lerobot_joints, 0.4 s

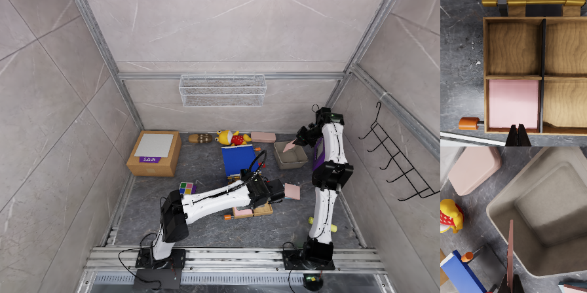R joints -12 145 156 -89 -26 25, 516 -340 171, 28 40 -87, -49 -72 -49, 3. L joints -71 113 109 -81 -22 -78, 188 -45 181, 37 6 -93, 14 -99 -1, 0. Camera -122 54 892, 65 1 -76, 1 -100 0
{"right_j1.pos": -12.2, "right_j2.pos": 144.7, "right_j3.pos": 156.3, "right_j4.pos": -89.1, "right_j5.pos": -26.0, "right_j6.pos": 25.0, "right_grip.pos": 4, "left_j1.pos": -70.8, "left_j2.pos": 113.3, "left_j3.pos": 108.6, "left_j4.pos": -81.3, "left_j5.pos": -21.7, "left_j6.pos": -78.0, "left_grip.pos": 0}

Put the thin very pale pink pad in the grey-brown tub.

{"right_j1.pos": -11.2, "right_j2.pos": 140.2, "right_j3.pos": 130.7, "right_j4.pos": -67.5, "right_j5.pos": -22.9, "right_j6.pos": 29.7, "right_grip.pos": 0, "left_j1.pos": -70.8, "left_j2.pos": 113.3, "left_j3.pos": 108.6, "left_j4.pos": -81.3, "left_j5.pos": -21.7, "left_j6.pos": -78.0, "left_grip.pos": 0}
